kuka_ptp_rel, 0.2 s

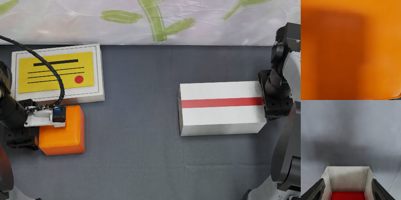R joints -15 98 66 -57 5 75, 285 -318 73, -1 -8 -100, -100 0 1, 74. L joints 16 99 58 -60 10 103, 236 269 43, -14 -21 -97, -99 -5 15, 64. Camera -61 -6 954, 39 -2 -92, -4 -100 0

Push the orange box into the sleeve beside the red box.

R: GRIP(74.6)
L: PTP_REL {A1 -4.33, A2 -2.29, A3 -3.43, A4 4.09, A5 3.19, A6 -7.19}
L: GRIP(64.3)
